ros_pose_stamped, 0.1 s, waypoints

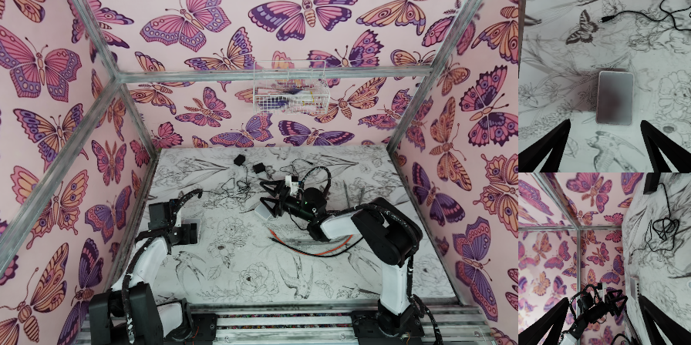R 381 53 164, 50 86 -2, -2 -1 -100, 93. L 280 346 72, 50 2 -86, 4 -100 0, 92. Camera -116 68 886, 63 0 -77, -2 -100 -1
right_pose: {position: {x: 0.3814, y: 0.0535, z: 0.1638}, orientation: {x: -0.689, y: 0.191, z: -0.177, w: 0.676}}
right_gripper: {position: 0.0926}
left_pose: {position: {x: 0.2801, y: 0.3460, z: 0.0719}, orientation: {x: -0.965, y: -0.020, z: -0.261, w: 0.004}}
left_gripper: {position: 0.0918}

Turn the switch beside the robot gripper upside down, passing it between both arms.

right_pose: {position: {x: 0.3814, y: 0.0535, z: 0.1638}, orientation: {x: -0.690, y: 0.194, z: -0.178, w: 0.675}}
left_pose: {position: {x: 0.2771, y: 0.3494, z: 0.0677}, orientation: {x: -0.968, y: -0.028, z: -0.249, w: 0.010}}
left_gripper: {position: 0.0926}
